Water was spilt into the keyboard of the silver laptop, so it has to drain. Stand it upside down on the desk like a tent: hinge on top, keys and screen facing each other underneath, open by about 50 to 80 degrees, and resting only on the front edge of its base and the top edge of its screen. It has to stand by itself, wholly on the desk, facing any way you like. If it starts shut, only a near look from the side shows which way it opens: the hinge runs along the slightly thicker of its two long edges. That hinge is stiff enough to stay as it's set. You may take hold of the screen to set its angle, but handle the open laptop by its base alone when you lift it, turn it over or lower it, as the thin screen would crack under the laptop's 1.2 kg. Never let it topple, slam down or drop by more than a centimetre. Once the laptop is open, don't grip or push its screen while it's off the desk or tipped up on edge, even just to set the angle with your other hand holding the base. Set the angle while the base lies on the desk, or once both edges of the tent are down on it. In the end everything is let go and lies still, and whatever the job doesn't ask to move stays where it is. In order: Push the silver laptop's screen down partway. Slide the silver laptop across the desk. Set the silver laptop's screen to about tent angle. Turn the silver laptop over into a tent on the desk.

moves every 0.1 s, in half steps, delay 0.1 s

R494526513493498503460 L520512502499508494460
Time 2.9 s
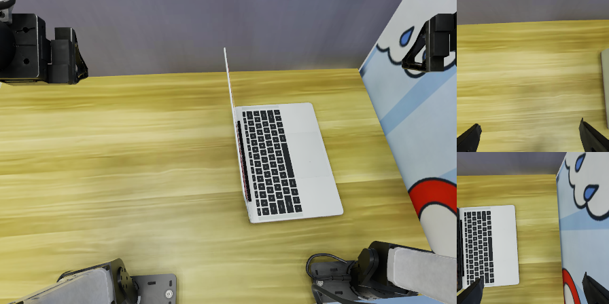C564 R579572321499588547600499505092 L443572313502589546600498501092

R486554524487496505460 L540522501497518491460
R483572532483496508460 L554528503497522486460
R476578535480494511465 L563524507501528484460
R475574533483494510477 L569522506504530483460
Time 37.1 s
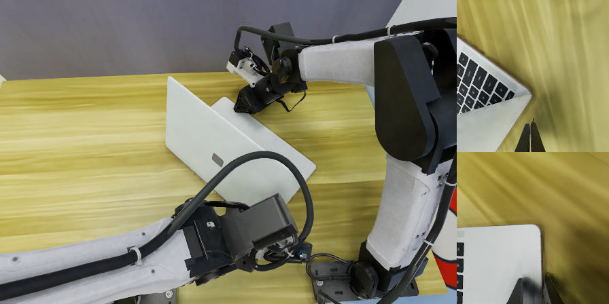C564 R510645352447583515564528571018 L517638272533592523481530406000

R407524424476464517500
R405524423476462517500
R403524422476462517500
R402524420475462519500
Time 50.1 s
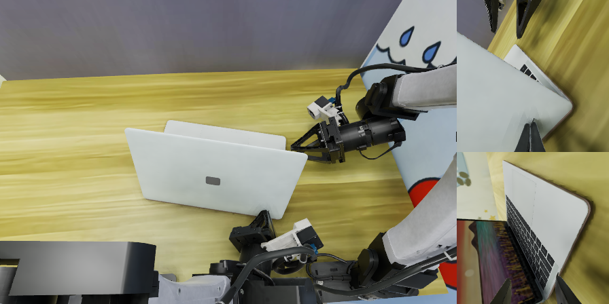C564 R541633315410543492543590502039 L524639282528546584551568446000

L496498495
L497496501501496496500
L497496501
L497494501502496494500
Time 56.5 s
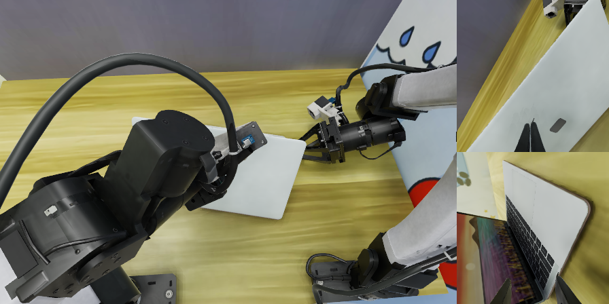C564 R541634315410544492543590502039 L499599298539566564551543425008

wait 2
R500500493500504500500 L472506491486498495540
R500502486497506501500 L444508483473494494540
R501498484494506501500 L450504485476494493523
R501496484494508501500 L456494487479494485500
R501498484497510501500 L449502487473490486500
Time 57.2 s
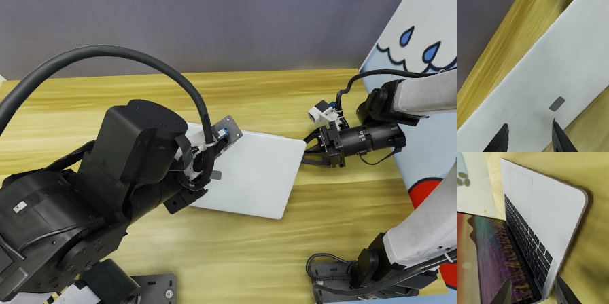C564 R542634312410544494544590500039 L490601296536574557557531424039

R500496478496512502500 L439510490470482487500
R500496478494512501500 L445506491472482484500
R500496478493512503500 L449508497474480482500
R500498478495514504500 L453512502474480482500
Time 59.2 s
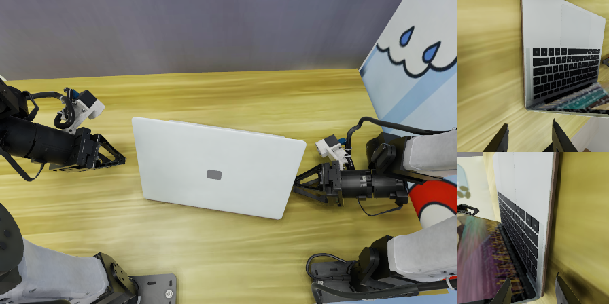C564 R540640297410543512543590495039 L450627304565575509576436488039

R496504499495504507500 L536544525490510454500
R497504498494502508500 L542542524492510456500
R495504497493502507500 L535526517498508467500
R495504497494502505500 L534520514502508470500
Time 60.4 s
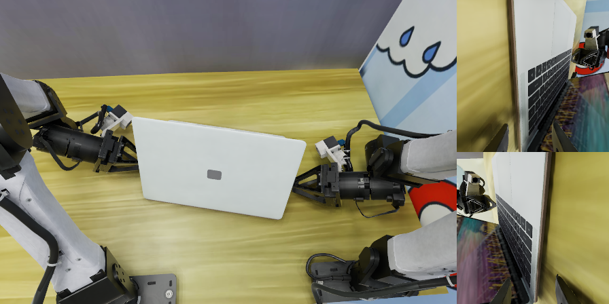C564 R540642298410541513541591496039 L459641310588547495547412494039

R496504495494500505500 L508518496502500494500
R498504496 L508512496503500495500
R498504496 L508506496503500495500
R499504497 L509506494
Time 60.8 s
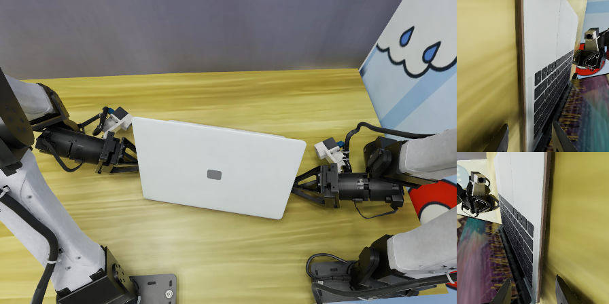C564 R540642297409540513540592495039 L459642310588546495546411494039

R499504497 L507506493
R499504497 L507506493
R501504498 L507506493
R501504498 L507506493
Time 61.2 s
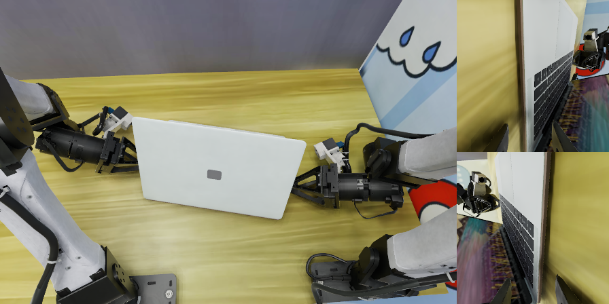C564 R540642297409539513538592494039 L459642311589546496546411493039

R503504499 L507506490
R503504499 L505506489
R502504501 L503506488
R502504501 L502506489
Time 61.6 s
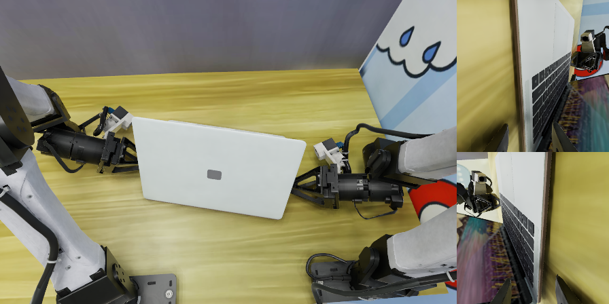C564 R540642297409539513538592494039 L460642311590544498544411492039

R502504501 L501506491
R502504501 L498506492
R502504501 L498506492
R494498498 L501502484
R487492494 L503500475
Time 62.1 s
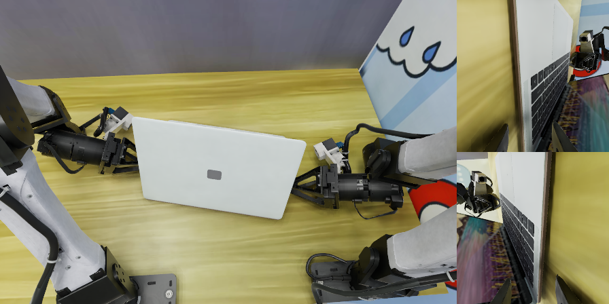C564 R540642297409539513538592494039 L461642310590543498543410493039

R487494494 L504502476
R484498491 L504504483501506506500
R481498492 L502504489503506507500
R481498489 L504502491502508508500
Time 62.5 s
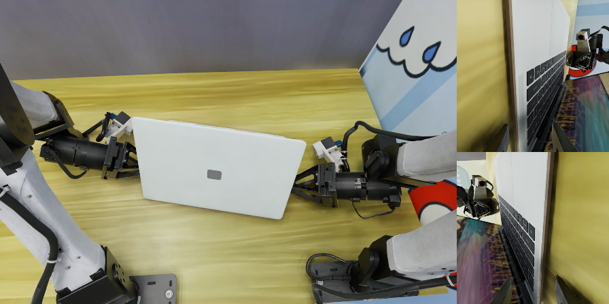C564 R538642298409540514540592495039 L463642308592540498540408496039

R482498488 L507502490503508509500
R480498486 L508504491503508509500
R480498486 L508502491502506511500
R480498486494500501500 L507502493500506510500
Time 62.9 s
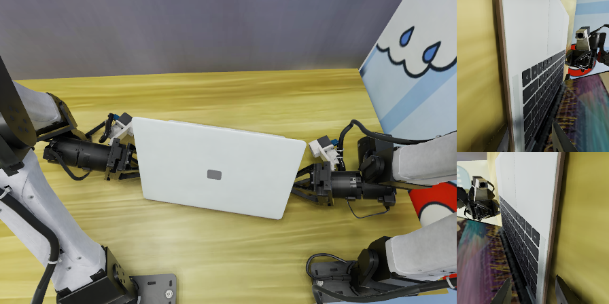C564 R536642299409540514540592496039 L465642307592540498540408495039

R483498486494500501500 L506502495499506509500
R484498484494500501500 L509502494499506509500
R486500485 L512502494500506507500
R486500485 L515502493500506507500
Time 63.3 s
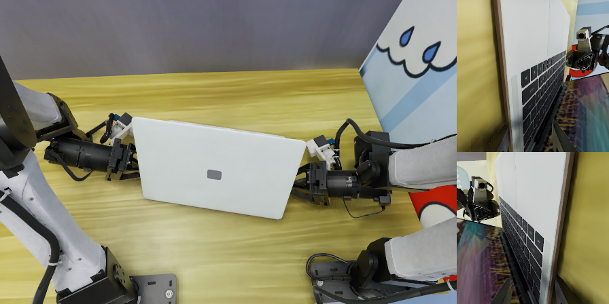C564 R534642299410541514540591495039 L465642307591541498541409495039

R487498484492500502500 L517500492497508508500
R489494485492498502500 L517498492494508505500
R487490487489498502500 L519494494491508506500
R485486487488498504500 L520490492487508505500
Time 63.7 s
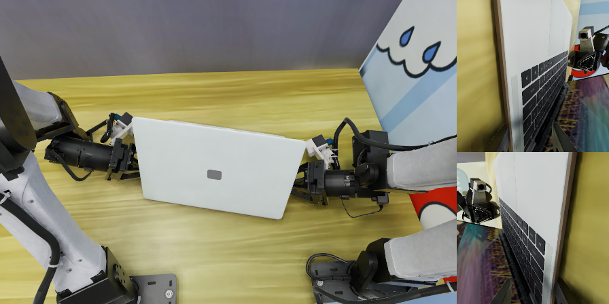C564 R534642299410542514541591493039 L465642307590543498543410495039

R482478490485502507500 L523484494485504504500
R480470491483508510500 L525476495482498502500
R479464495483510518500 L527468496479490495500
R478456500483510525500 L527462499479484488500
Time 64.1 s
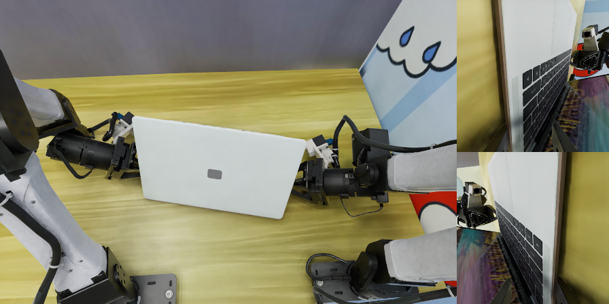C564 R534642300413546517544589486039 L465642307589546495545411498039

R475450507484506530500 L529454503478476483500
R475442515486504534500 L533448505476468479500
R475436522487498537500 L533442513475460476500
R472430527489496541500 L532434520476454471500
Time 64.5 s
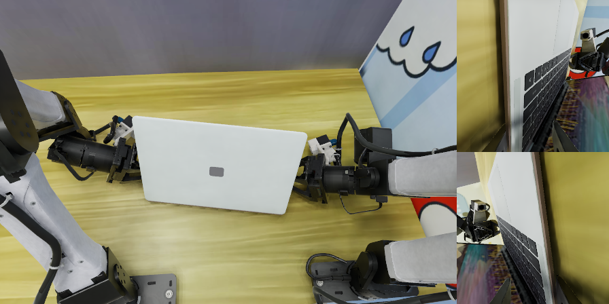C564 R535642304414546521540587472040 L467642306590544498544411510040

R474422538492494543500 L530428528478448468500
R474418541491492545500 L527422535479444466500
R471410538492490548500 L522416542482442463500
R470408533496490548500 L518412544484442463500
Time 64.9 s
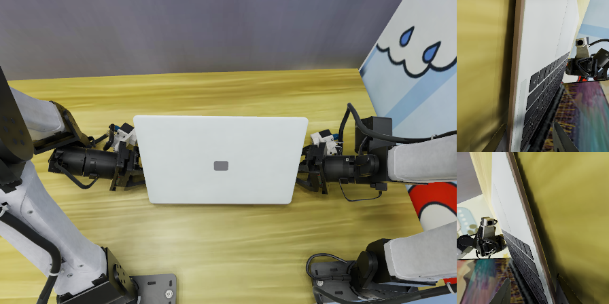C564 R536641311414547522537585463040 L468641305590542508539411524040

R468410519499490548500 L515416545489450463500
R465408512496490548500 L513414545489452463500
R465408512495492550500 L512414547488452460500
R465404512494496552500 L512410547488452460500
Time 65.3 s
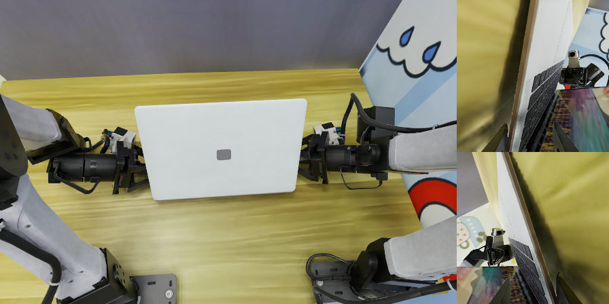C564 R537638317415545528531585459040 L469639307589540522530412538040

R463404504490498549500 L510406546488456458500
R462410488486494549500 L507410539489462459500
R462416474486492546500 L508414535493468461500
R461422466492484543500 L507422529498476464500
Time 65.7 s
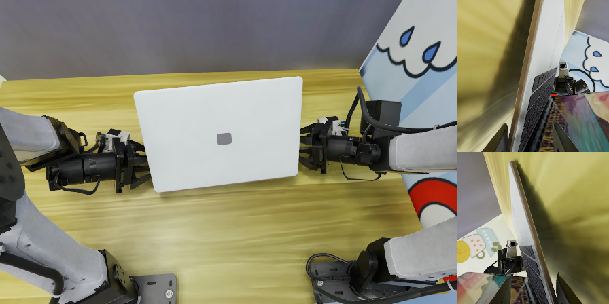C564 R538636322416542535522585452040 L469636310587538531521414547040

R458426462497480539500 L508424527501482467500
R458428462502476536500 L507428525506486470500
R458428462505474535500 L509430523509488472500
R458430462508472535500 L509432523513490475500
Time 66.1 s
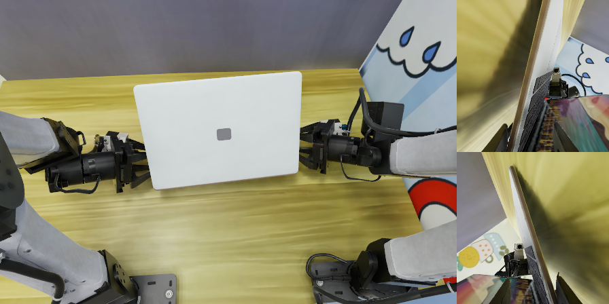C564 R538635322416541536518583448040 L469635310587537533516416551040

R458430462508472535500 L507432522513490475500
R458436462509472533500 L508438520513492475500
R461446461506472531500 L508448517511494476500
R463454462504472529500 L505456518511494481500
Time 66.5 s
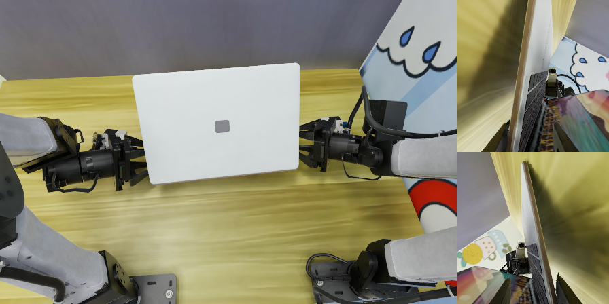C564 R537632322415538536517585450040 L469631311588533535512415551040

R469458467504476527500 L505460518511494484500
R474460470503478524500 L503464517512496486500
R480466476502482521500 L503470514511496488500
R486472481503486517500 L501476513510498490500
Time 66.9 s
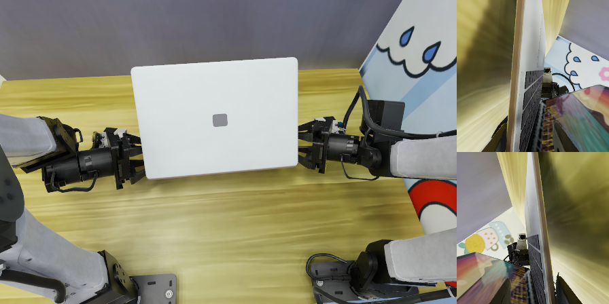C564 R534629319410532530514586451040 L470629312588528537507413549040

R494480488503490514500 L500484510507498493500
R497486493503494509500 L500490507505500496500
R499490497503496507500 L500492507
R501492498504496505500 L498496506
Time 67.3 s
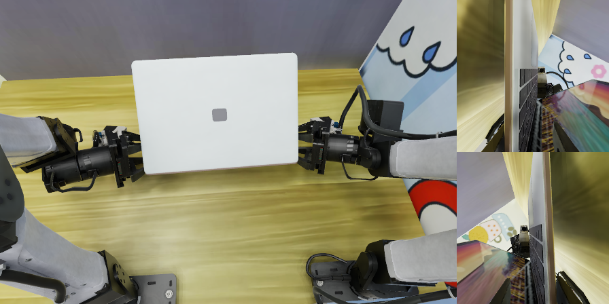C564 R532627318408528527512586451040 L470627313589525538504413548040

R501494498 L499498504
R502496501
hold
hold
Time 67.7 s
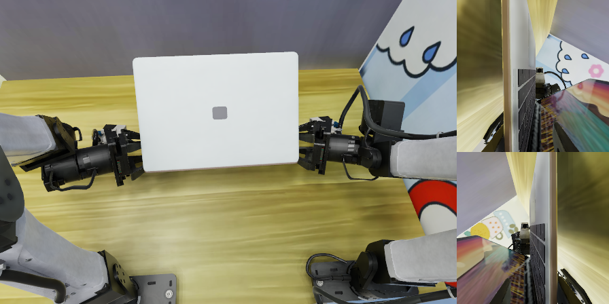C564 R532626317407526526511587452040 L470626313589524539503412548040

L500504500
L498504499
R502502504 L498504499
R502502504 L498506499
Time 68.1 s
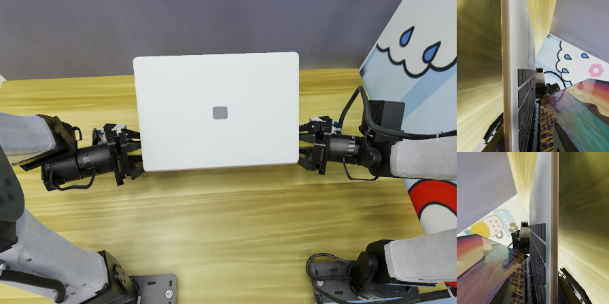C564 R532626317407526526511587453040 L470626313589524538503412547040

R501500506 L498506499
R501500506 L498504499
R501500506 L498504499
R501500506 L498504499
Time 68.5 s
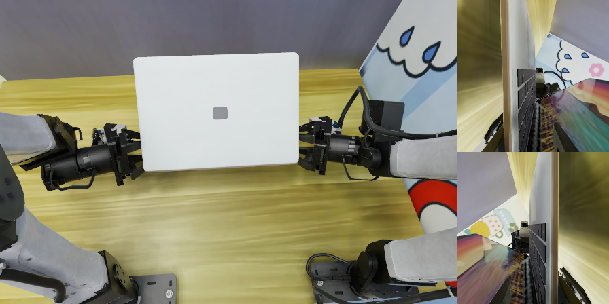C564 R532626317407526526511587453040 L470626313589524538503412547040

R502500504497502498460 L500504500496500502460
R501500503491502499460 L499502502492498502460
R502498504491504499485 L501498503487498498484
R502500501489504498489 L500500500484498499488
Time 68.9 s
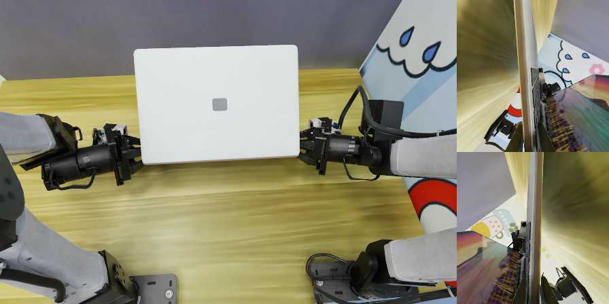C564 R532627317407527525511585448012 L470626313589525538503413550012

R501498503491502499489 L499500504487498498488
R502498501488502499489 L499500504484498499488
R502476501478504500490 L499476502472496495490
R503454499467506502490 L500454500461494493490
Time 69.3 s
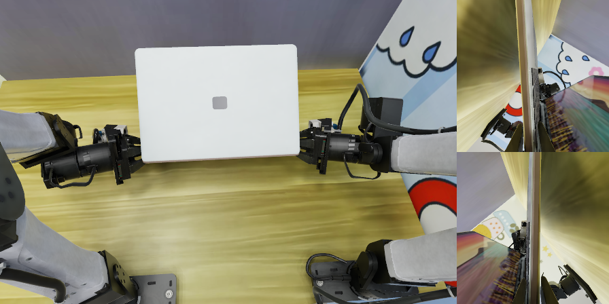C564 R532625317407528523510582443011 L470625314589526536502417555012

R504440498460508502490 L500438500458494493490
R503430502460508502490 L500428500460492494490
R504430505463508501490 L502430501462492496490
R506432509466508501490 L502432504465492495490
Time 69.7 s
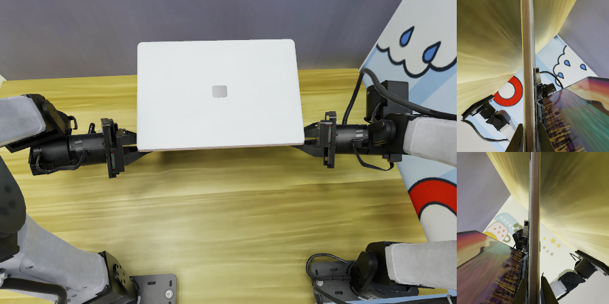C564 R533617316407533517509564424011 L470617312590531530497435576011

R506442509466506501490 L502438504465492495490
R507448507464504500490 L503446502465492495490
R507456507463504501490 L504452501463492497490
R506464509463502501490 L504458498462492498490
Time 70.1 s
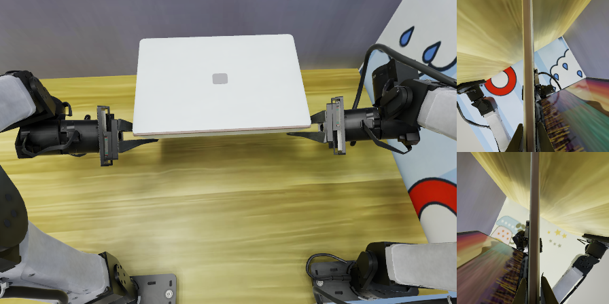C564 R533609316408538510509546412011 L471610312590535525494453588011

R505470506460502502490 L505462496461492497490
R505474506460502502490 L505466496460492499490
R508478506460504502490 L507470497460492499490
R508482506458506501490 L507476497458492498490
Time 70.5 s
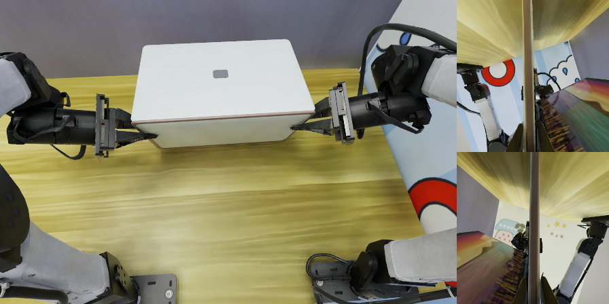C564 R534605316409541501511526404011 L472606312590539519492473596011

R508490503457508499490 L506484495456490497490
R506494502455510498490 L505490496453488494490
R507496500451512498490 L507494497450486495490
R507496500448514498490 L507496497446486494490
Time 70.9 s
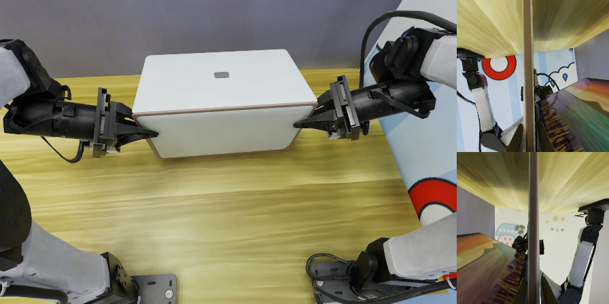C564 R535605316410543493510504401011 L473605311590541512489494599011

R507498500448516498490 L507496497446484494490
R507500500445518499490 L506500499444482493490
R507502500443520498490 L506502499441480494490
R507506500439522497490 L506504499441480494490
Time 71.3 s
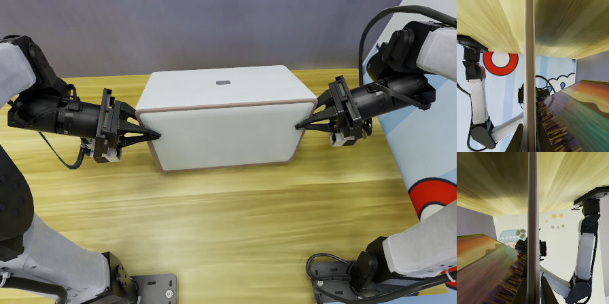C564 R536606315411544488507488401011 L473606310590543507486512598011

R506508502437522496490 L506504499439480494490
R506508499437522496490 L504506501439480494490
R504506501446520497490 L504504501447480495490
R504506501447520495490 L503504499447480495490
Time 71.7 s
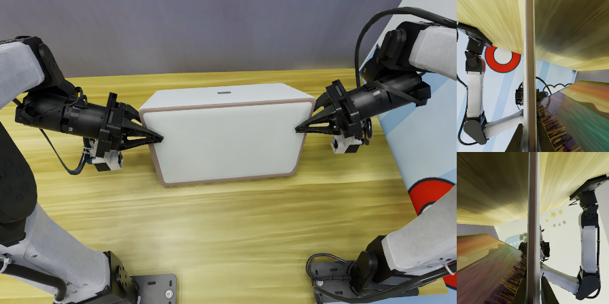C564 R536609315412544483504471405012 L474609310590543502484529594011

R503506499446520494490 L503504499446480497490
R502508497443520495490 L502508501442480496490
R502504497449518497490 L500504500449482497490
R501498496458516498490 L499500502458482498490
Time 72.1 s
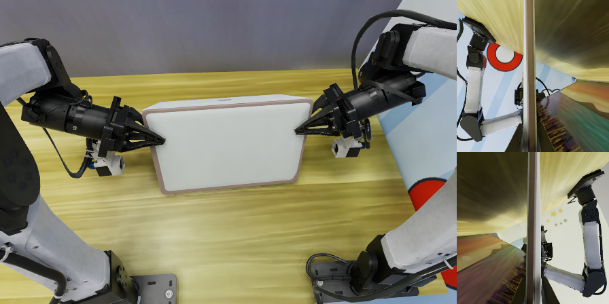C564 R537611315412543479501459409013 L474611309590543497484540590012

R501492498465516498490 L499494502465482498490
R500490500468516497490 L499492502470482498490
R499490497468516497490 L499492502470482498490
R499490497468516497490 L499492502470482498490
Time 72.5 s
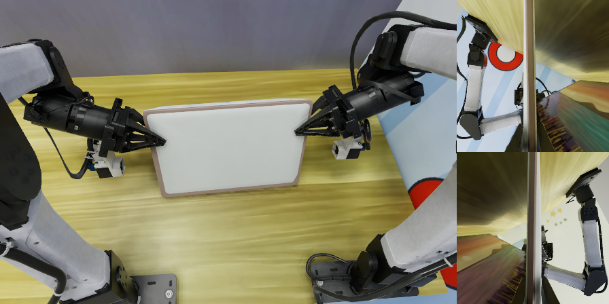C564 R537611315413543479501457410013 L474611309590542496484542589012

R499492497470516498490 L498494503470482498490
R500492500474514499490 L499494504474484499490
R499492502478512500490 L499494504478486500490
R498494503482512502490 L501494506482488498490
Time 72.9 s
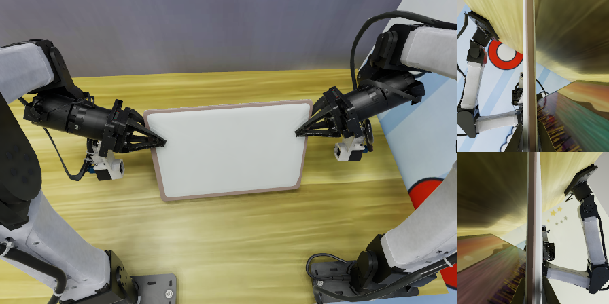C564 R537611315413544477498451413013 L475611309590543496481548585013

R497494505486510503490 L501494506487490498490
R497494505491508503490 L501494506489492498490
R497494505495508504490 L501494506494492498490
R498494503497506505490 L501494506497494498490
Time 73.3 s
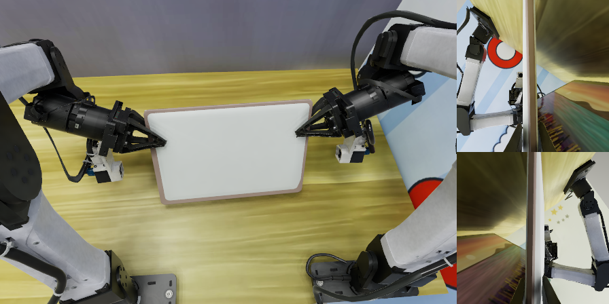C564 R537611315413543477495446416014 L475611309590543495479553582013

R498494503499504504490 L501494506
R498494503501504506490 L501494506
R498494503501504506490 L501494506
R498504503503502507490 L499504504
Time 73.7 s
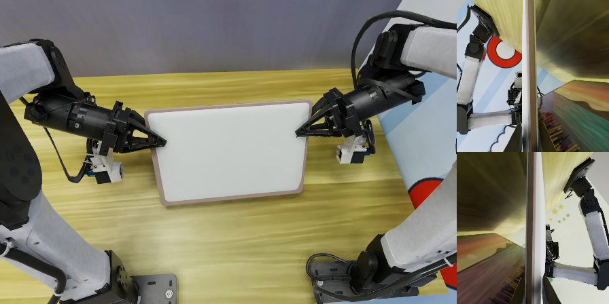C564 R537611315413543477495445417014 L475611309590543495479554581014

R498512503503502507490 L499512504
R498514503503502507490 L499512504
R496516499500502507490 L500516500
R497518498498502506490 L501518498
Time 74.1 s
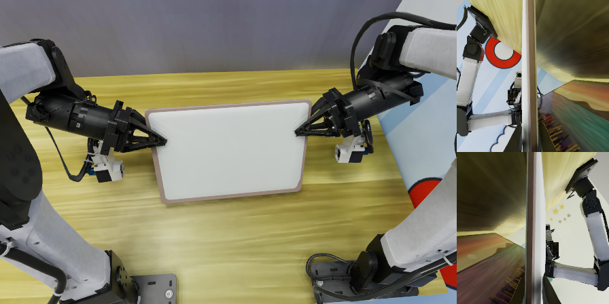C564 R537612316412543478495447416014 L475612309590544496478552582014

R498520496498502506490 L502520497
R497520493497502505490 L502522494496498495490
R497522493497502505490 L502526494496498495490
R499518494 L502522494496498495490
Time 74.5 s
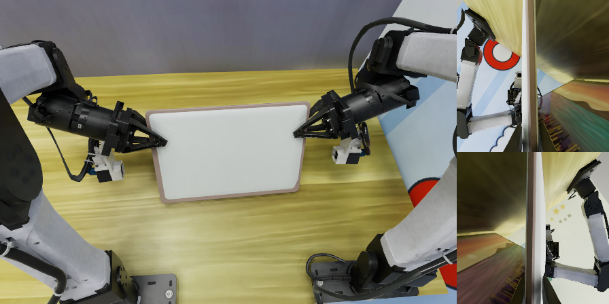C564 R537614316412542479495448415014 L474614310589545497477551583014

R499516494495502504490 L503522495495496494490
R499516494496502502490 L503522495495498494490
R499514494 L503520495496498492490
R498514492493502503490 L502520494495498494490
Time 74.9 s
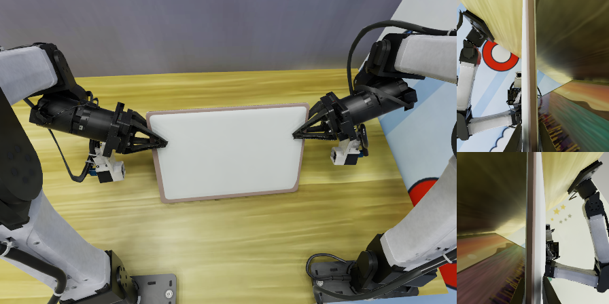C564 R537615316412542479496448415014 L474614310589545497477551583014

R498514492493502503490 L502520494495498494490
R498514492494502501490 L503520492495498494490
R498514492494502501490 L503520492495498494490
R498514492494502501490 L503520492495498494490
R498512492 L503520492495498494490
R499512494 L505518493493498493490
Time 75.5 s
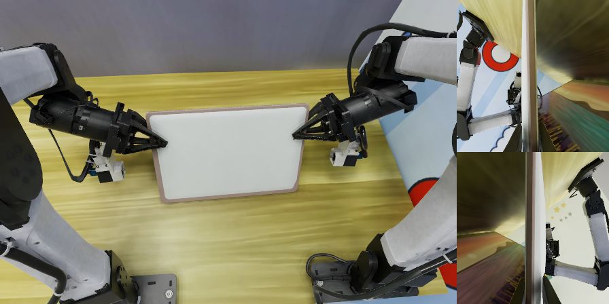C564 R537615316411540480495448415015 L474615310589545497477550583014

R499512494 L505518493493498493490
R499512494 L505518493493498493490
R499512494 L503518495493498493490
R499512494 L503518495493498493490
R499512494 L505518493493498493490
R499512494 L505518493493498493490
R499512494 L505518493493498493490
R499512494 L503518495493498493490
R499512494494498498490 L503520495493498493490
R499514497492498497490 L502522497490498493490
R498514499491498496490 L503524499488498492490
R499514502488498497490 L502524501486496493490
R499516502488498497490 L503526502486498493490
R499518504486496495490 L502526504485498494490
